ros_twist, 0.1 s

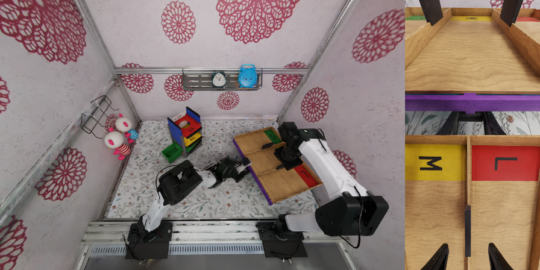R 259 -344 190, 8 -26 -96, -95 -31 1, 50. L 284 -195 73, 28 -90 -34, -95 -30 0, 31. Camera -61 61 800, 64 0 -77, -1 -100 0

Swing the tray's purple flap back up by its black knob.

right_twist: {linear: {x: 0.000, y: 0.000, z: 0.000}, angular: {x: 0.00, y: 0.00, z: 0.00}}
right_gripper: {position: 0.050}
left_twist: {linear: {x: -0.033, y: 0.078, z: 0.038}, angular: {x: 0.00, y: 0.00, z: 0.00}}
left_gripper: {position: 0.025}
